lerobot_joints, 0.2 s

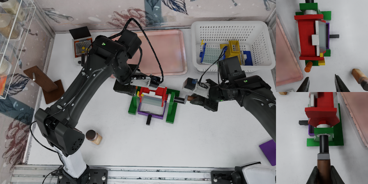R joints 15 83 62 -49 -33 -56, 279 -139 162, 14 60 -79, 97 -24 -1, 21. L joints -30 110 114 -89 11 72, 302 85 220, -3 -21 -98, -97 23 -2, 42. Camera -11 7 905, 40 8 -91, 2 -100 -8
{"right_j1.pos": 15.0, "right_j2.pos": 82.7, "right_j3.pos": 61.7, "right_j4.pos": -48.7, "right_j5.pos": -32.5, "right_j6.pos": -56.0, "right_grip.pos": 22, "left_j1.pos": -30.4, "left_j2.pos": 109.8, "left_j3.pos": 113.7, "left_j4.pos": -88.8, "left_j5.pos": 10.9, "left_j6.pos": 72.2, "left_grip.pos": 45}

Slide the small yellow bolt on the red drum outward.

{"right_j1.pos": 15.0, "right_j2.pos": 82.8, "right_j3.pos": 61.7, "right_j4.pos": -48.7, "right_j5.pos": -32.5, "right_j6.pos": -56.0, "right_grip.pos": 0, "left_j1.pos": -30.6, "left_j2.pos": 109.4, "left_j3.pos": 113.4, "left_j4.pos": -87.6, "left_j5.pos": 10.6, "left_j6.pos": 72.0, "left_grip.pos": 44}
